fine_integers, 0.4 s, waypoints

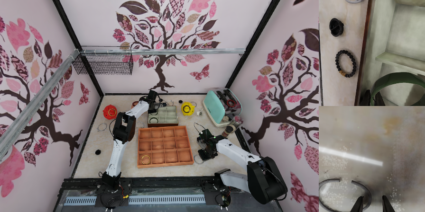R 153 -257 13, 0 -1 -100, 29 -96 0, 25. L 545 86 53, 52 -12 -85, -85 -15 -50, 7. Camera -123 47 883, 64 -1 -77, -1 -100 0
15263,-25685,1322,31023,4642,-38,2526,54463,8610,5313,-20810,18554,-7093,688

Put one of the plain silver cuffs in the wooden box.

15334,-25659,1373,31023,4642,-38,0,54266,8813,6113,-20984,18443,-6925,2188
